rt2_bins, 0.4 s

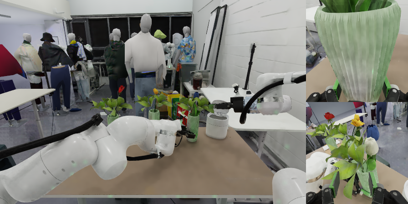R 594 -351 262, 49 84 -22, 80 -53 -27, 59. L 670 -273 53, 42 -84 -35, -89 -45 0, 72. Camera -304 -32 606, 94 1 -33, 1 -100 -1

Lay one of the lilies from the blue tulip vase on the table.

0 143 155 122 128 128 128 87 128 128 128 128 128 128 155
